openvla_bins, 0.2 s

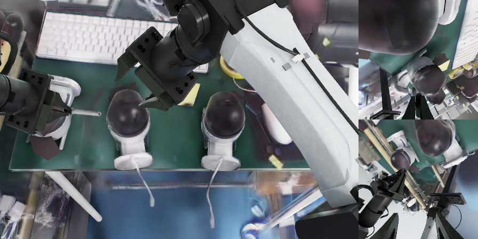R -72 -46 532, -62 36 70, 66 71 23, 51. L -219 -19 646, 40 16 90, 30 -95 3, 8. Camera 727, 4 -44 -90

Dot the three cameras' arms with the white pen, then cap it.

105 133 138 117 127 131 139 120 138 122 115 126 85 0
